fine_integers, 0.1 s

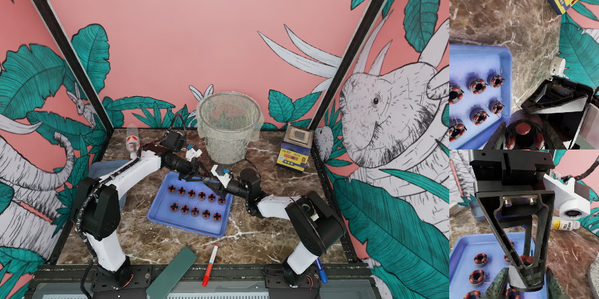R 320 7 166, 43 89 -17, 90 -42 6, 39. L 324 22 173, -5 -78 -63, -8 -62 78, 35. Camera -125 -23 900, 63 -4 -77, -1 -100 4
32040,741,16594,-16628,-11156,-14580,3854,32431,2247,17270,22446,-1168,-127,3538

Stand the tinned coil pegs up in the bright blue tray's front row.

32040,741,16593,-16628,-11158,-14581,5380,32421,2159,17356,22362,-1165,-128,2211
